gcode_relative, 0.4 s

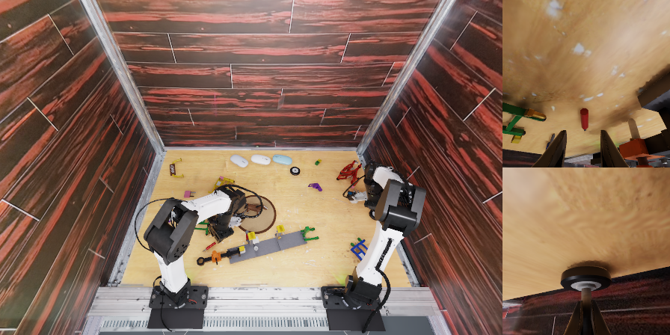R 331 -513 47, -25 -43 -86, 85 -52 1, 10. L 204 192 48, -20 27 -94, -80 -60 0, 30. Camera -114 51 911, 62 0 -78, 0 -100 0

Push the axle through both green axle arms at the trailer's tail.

T1 G91 G1 X19.4 Y57.7 Z12.3 A9.0 B-8.9 C-15.0 S0.0
T2 G91 G1 X24.0 Y-63.7 Z52.3 A-17.2 B2.2 C17.8 S34.3
